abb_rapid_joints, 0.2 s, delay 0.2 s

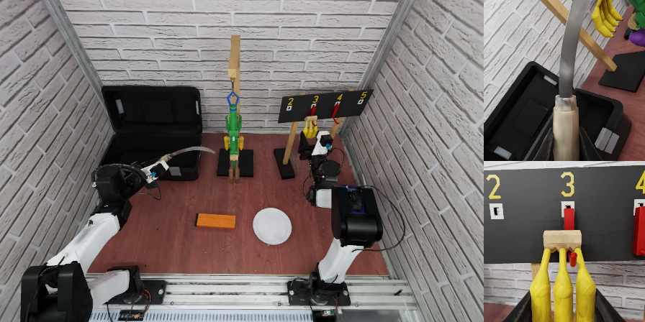R joints -3 102 43 78 -12 6, 484 -301 279, 94 15 31, 16 -99 -2, 57. L joints 4 64 33 22 34 54, 366 236 255, 86 -50 -13, -42 -53 -74, 22. Camera -140 -39 904, 62 -1 -79, 0 -100 1
T_ROB_R: MoveAbsJ [-3.3,102.3,43.4,77.9,-12.1,5.5], vmax, fine, tool0;
T_ROB_R: g_MoveTo 56.8;
T_ROB_L: MoveAbsJ [3.9,64.0,33.4,22.1,33.7,53.6], vmax, fine, tool0;
T_ROB_L: g_MoveTo 22.5;

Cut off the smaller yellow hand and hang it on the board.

T_ROB_R: MoveAbsJ [-3.3,102.3,42.9,77.6,-12.0,5.2], vmax, fine, tool0;
T_ROB_R: g_MoveTo 46.5;
T_ROB_L: g_MoveTo 0.0;
